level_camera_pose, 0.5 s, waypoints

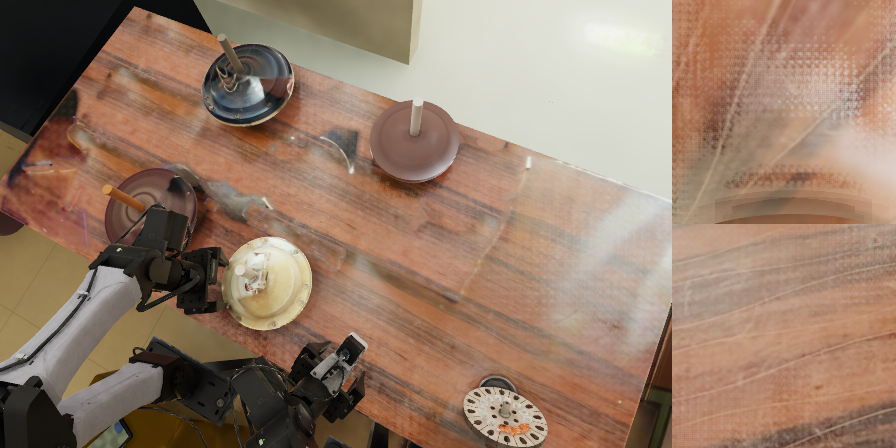R -81 775 -30, 39 79 47, 75 3 -66, 73. L -323 812 113, 29 96 -1, -2 1 100, 75. Camera 851, -12 96 27, 99 12 0
R480694243539579547575503434073 L419703278529596499498501600075

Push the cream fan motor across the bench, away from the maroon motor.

R480695235538579548579499438074 L454701287543590493523497597074
